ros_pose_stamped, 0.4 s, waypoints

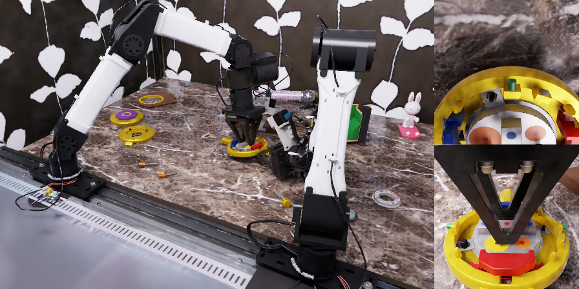R 298 -89 36, 32 90 -30, 94 -34 0, 35. L 322 -21 48, -6 -18 -98, -32 -93 19, 29. Camera -500 -400 527, 76 44 -48, 49 -87 -1
right_pose: {position: {x: 0.2982, y: -0.0893, z: 0.0357}, orientation: {x: -0.660, y: -0.463, z: -0.484, w: 0.342}}
right_gripper: {position: 0.0346}
left_pose: {position: {x: 0.3221, y: -0.0210, z: 0.0482}, orientation: {x: 0.982, y: -0.165, z: -0.013, w: 0.093}}
left_gripper: {position: 0.0290}

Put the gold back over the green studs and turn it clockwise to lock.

right_pose: {position: {x: 0.2983, y: -0.0892, z: 0.0359}, orientation: {x: -0.660, y: -0.463, z: -0.484, w: 0.341}}
right_gripper: {position: 0.0198}
left_pose: {position: {x: 0.3240, y: 0.0124, z: 0.0772}, orientation: {x: 0.981, y: -0.165, z: 0.013, w: 0.101}}
left_gripper: {position: 0.0302}
